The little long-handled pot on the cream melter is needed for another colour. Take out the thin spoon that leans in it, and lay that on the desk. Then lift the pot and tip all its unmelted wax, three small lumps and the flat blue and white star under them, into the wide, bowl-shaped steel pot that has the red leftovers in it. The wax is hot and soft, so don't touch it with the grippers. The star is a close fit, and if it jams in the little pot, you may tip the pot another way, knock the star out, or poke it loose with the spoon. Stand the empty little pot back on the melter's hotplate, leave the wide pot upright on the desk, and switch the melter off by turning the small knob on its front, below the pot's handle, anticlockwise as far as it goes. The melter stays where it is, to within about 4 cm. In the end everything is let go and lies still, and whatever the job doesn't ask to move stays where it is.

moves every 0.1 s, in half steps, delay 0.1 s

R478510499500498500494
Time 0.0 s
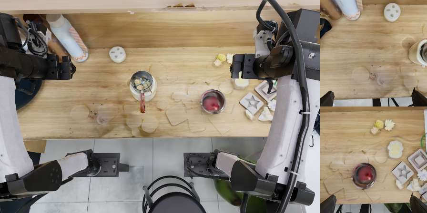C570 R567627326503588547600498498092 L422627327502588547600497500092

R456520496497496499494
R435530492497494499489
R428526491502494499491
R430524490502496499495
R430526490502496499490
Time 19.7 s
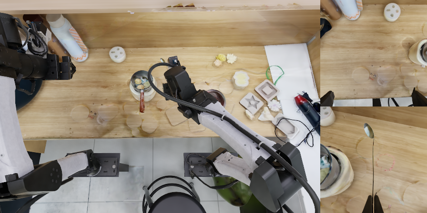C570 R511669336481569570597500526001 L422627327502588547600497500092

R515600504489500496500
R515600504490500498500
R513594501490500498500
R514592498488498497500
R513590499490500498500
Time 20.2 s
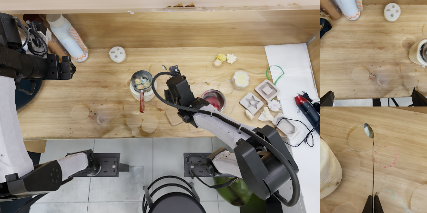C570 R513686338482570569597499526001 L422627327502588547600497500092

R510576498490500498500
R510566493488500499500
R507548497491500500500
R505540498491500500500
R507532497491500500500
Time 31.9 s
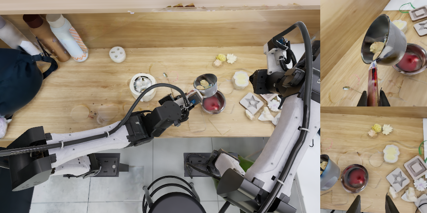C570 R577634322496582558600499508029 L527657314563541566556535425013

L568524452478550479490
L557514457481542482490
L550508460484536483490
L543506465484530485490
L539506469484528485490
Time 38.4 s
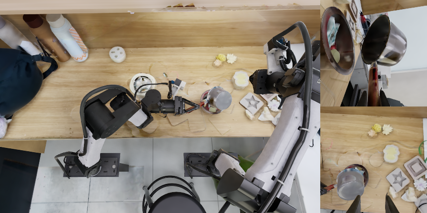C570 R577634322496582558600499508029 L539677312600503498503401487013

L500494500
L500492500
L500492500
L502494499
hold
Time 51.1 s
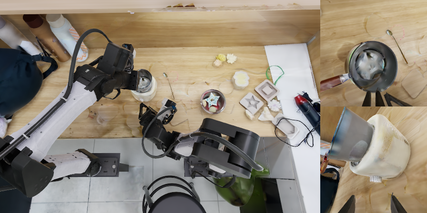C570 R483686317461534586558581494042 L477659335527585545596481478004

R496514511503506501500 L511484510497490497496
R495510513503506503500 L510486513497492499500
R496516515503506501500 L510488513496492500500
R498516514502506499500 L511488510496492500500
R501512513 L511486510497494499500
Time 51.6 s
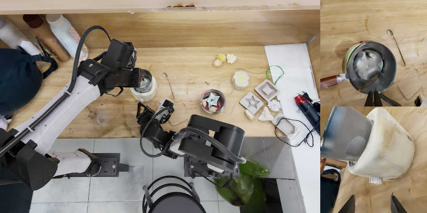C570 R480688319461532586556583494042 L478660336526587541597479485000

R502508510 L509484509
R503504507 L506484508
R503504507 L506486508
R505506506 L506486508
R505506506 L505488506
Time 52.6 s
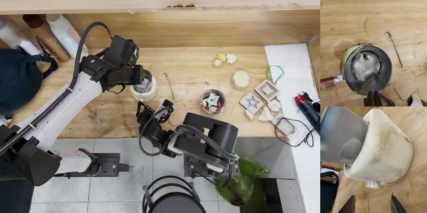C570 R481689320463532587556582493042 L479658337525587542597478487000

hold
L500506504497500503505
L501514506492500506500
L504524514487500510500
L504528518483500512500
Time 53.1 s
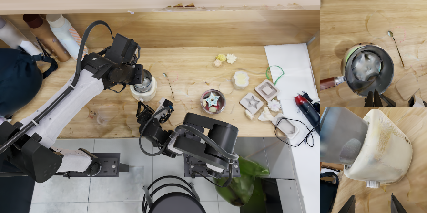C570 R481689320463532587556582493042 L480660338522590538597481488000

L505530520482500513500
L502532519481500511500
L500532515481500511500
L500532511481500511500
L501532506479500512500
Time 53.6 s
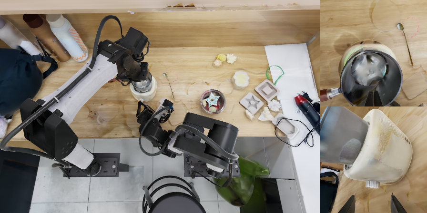C570 R481689320463532587556582494042 L481667340513596523599489491000

L499532503479500512500
L497532503479500512500
L497532503481500511500
R495502504 L497532503483500510500
R493504510 L497532503483500510500
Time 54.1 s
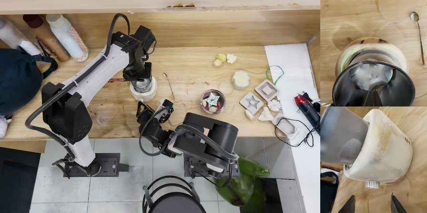C570 R481689320463532587556582493042 L481673340504600508600497492000

R490506516 L497530503485500507500
R489508518 L499530503491500504500
R486508517 L496526502495500502500
R487508515 L496526500
R488508512 L495528498
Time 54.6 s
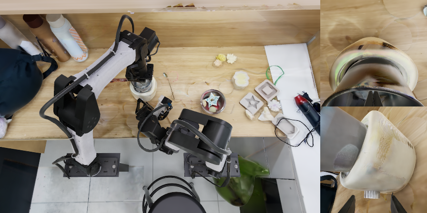C570 R480690324465532588556582493042 L481678341500600502600500492000

R490506507 L494532496
R490504502 L492532493495500502500
R491502500498496501495 L491532491495500502500
R493502499498496501495 L492532493
R495502498498496501490 L490528493495500502500
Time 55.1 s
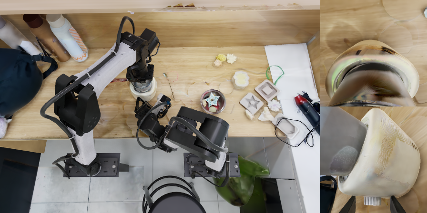C570 R479691326464532588556582493039 L482680341501600503600499492000

R497504497498496501492 L490524492495500502500
R497504497 L492522493
R499502498 L492520493
L490520493
L490520493
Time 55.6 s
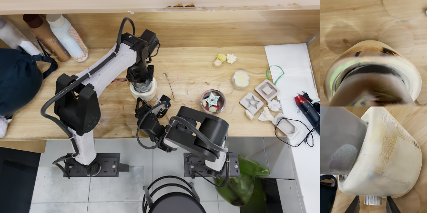C570 R478691326463532587556583493031 L482681341501600502600499492000

R501502497500500500495 L492518493
R501500497500500500495 L492518493
R502502499500500500490 L492518493
R502502499500500500490 L492518493
R501500497500500500490 L492518493
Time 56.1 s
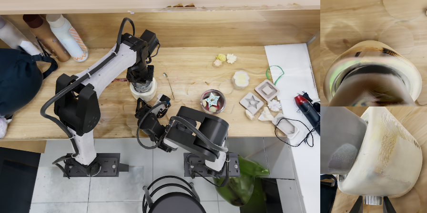C570 R478691326463532587556583493022 L482681341501600503600499492000

R502500499500500500490 L492518493495500502500
R502500499500500500495 L492518493495500502500
R502500499500500500495 L492518493495500502500
R501500497500500491495 L492518493495500502500
R501502497499500483505 L492518493495500502500
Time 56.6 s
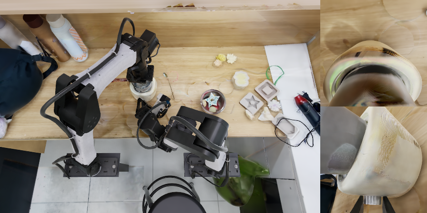C570 R478691326463532587556583493022 L482681341501600503600499492000

R500500496498500472500 L492518493495500502500
R501498497499502468500 L492518493495500502500
R502496499498502461500 L492518493495500502500
R502496499498502457500 L492518493495500502500
R502496499498502457500 L492518493495500502500
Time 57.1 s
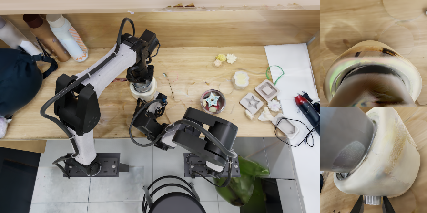C570 R478691326471543586574567491022 L482681341501600503600499492000

R502496499498502457500 L492518493495500502500
R502496499498502457500 L492518493495500502500
R502496499498502457500 L492518493495500502500
R502496499498502457500 L492518493495500502500
R502496499498502457500 L492518493495500502500
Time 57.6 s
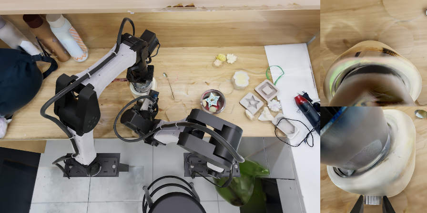C570 R479692326486553584591541489022 L482681341501600503600499492000

R500496500500502456500 L492518493495500502500
R500496500500502456500 L492518493495500502500
R500496500500502456500 L492518493495500502500
R500496500501502458500 L492518493495500502500
R500496500502502460500 L492518493495500502500
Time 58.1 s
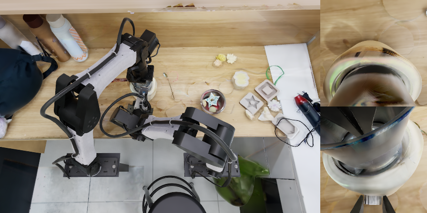C570 R479691326503558581599511488022 L482681341501600503600499492000

R500496500502502460500 L492518493495500502500
R500496500502502462500 L492518493495500502500
R500496500501502464500 L492518493495500502500
R500496500502500466500 L492518493495500502500
R500496500502500466500 L492518493495500502500
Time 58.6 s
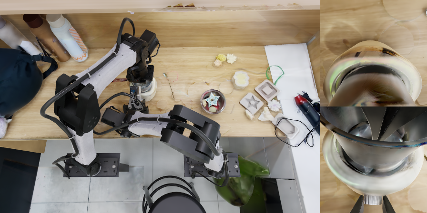C570 R479691325518558579598484489022 L482681341501600503600499492000

R497496499501500464500 L492518493495500502500
R497496499502500462500 L492518493495500502500
R497498499502498466500 L492518493495500502500
R497498499503498468500 L492518493495500502500
R497498499502496471500 L494518492495500502500
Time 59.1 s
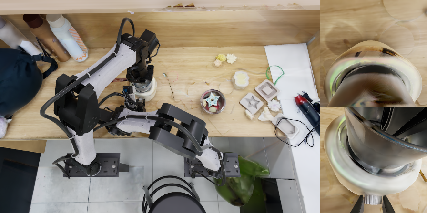C570 R480691325531555577593465488022 L481681341501600503600499492000

R497500499504496474500 L494518492495500502500
R497500499503496481500 L494518492495500502500
R497500499503496488500 L494518492495500502500
R497500499502496490500 L494518492495500502500
R497500499502496490500 L494518492495500502500
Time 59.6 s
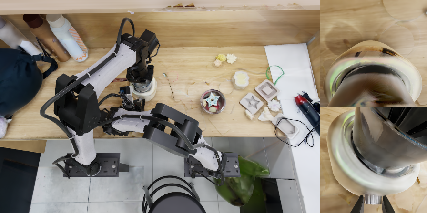C570 R480691325535553578590458488021 L481681341501600503600499492000

R497500499502496490500 L494518492495500502500
R497498499501498493500 L494518492495500502500
L494518492495500502500
L494518492495500502500
L494518492495500502500
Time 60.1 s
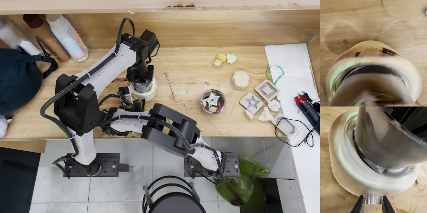C570 R480691325536551578588455489021 L482681341501600503600499492000

L492518493495500502500
L492518493495500502500
L492518493495500502500
L494518492495500502500
R497500499500500500523 L494518492495500502500
R497498499501500502523 L492518493495500502500
R498498501501500502512 L492518493495500502500
L492518493495500502500
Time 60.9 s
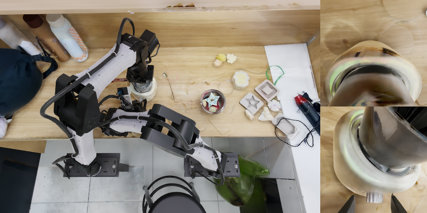C570 R479691325536551578588453490043 L482681341501600503600499492000

L492518493495500502500
L492518493495500502500
R499492492502502505500 L498498495
R495486480502504505500 L502480499496502502500
R488476464502504514500 L504460505506502495500
R479466454505502526500 L509442509518502487500
R481460449505504540500 L509424509533500481500
R489448446505504550500 L505406506543500474500
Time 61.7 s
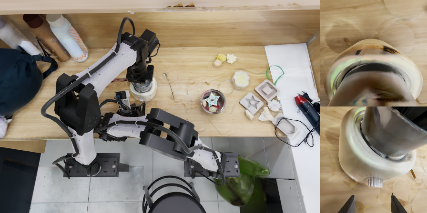C570 R476689319532552579590458491043 L482679342503600506600497491000

R501446445505504555500 L498400496545500473500
R503452444505504555500 L495406489543500474500
R506466455502504543500 L492424482536500477500
R507478466501504532500 L489438481529500482500
R510486478500504524500 L492448482522500486500
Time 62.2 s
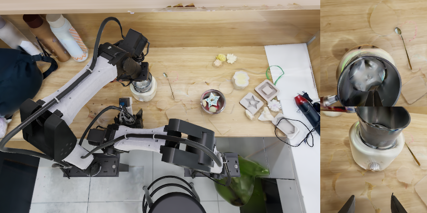C570 R475680310517555582598485490043 L481665341519593532598484489000

R509490481499502518500 L494454487518500487500
R509490485498502516500 L496460491516500491500
R507490490499502512500 L496462491516500491500
R507494492498502510500 L496462491516500491500
R508494494499502507500 L495458489516500491500
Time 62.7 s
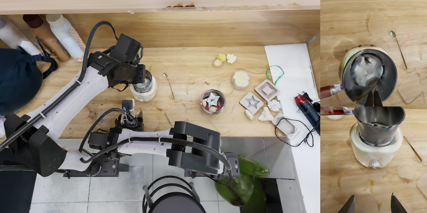C570 R475679308514556582599491489043 L480662339523589539597481487000

R508494494499502507500 L496456491517500490500
R508494494499500507500 L497460493514500492500
R505496496 L498468495510500493500
R503498497 L498474496508500494500
L498476496506500495500
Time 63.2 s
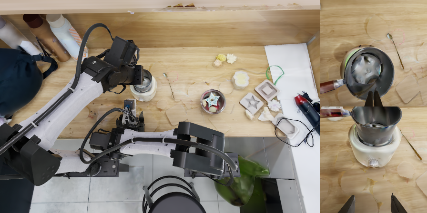C570 R476678307513557581599494489043 L480660338525587543597479486000

L499474498506500495500
L501472497506500495500
L501476497506500495500
L502484499
L503492501
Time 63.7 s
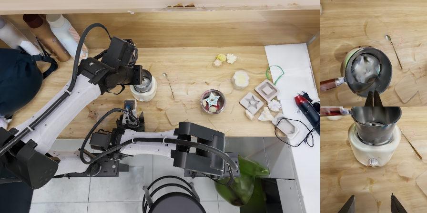C570 R476679307513557581599494489043 L479657337527585546596477486000

hold
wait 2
L501498502500500500540
L501500502500500500540
L501500502500500500525
L501500502500500500505
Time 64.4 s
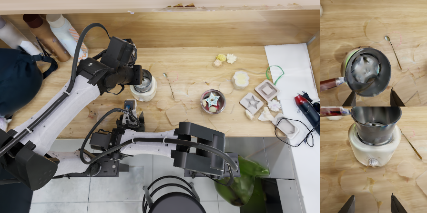C570 R476678307513557581599494489043 L479656337527585546596477486041

hold
hold
hold
hold
hold
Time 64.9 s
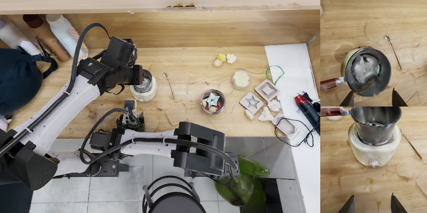C570 R476678307513557581599494489043 L479656337527585546596477486043

hold
hold
hold
hold
hold
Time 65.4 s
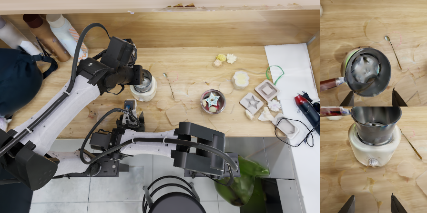C570 R476678307513557581599494489043 L479656337527585546596477486043

hold
hold
hold
hold
hold
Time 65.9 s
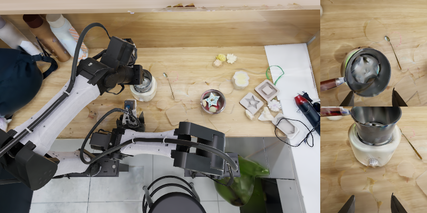C570 R476678307513557581599494489043 L479656337527585546596477486043

done
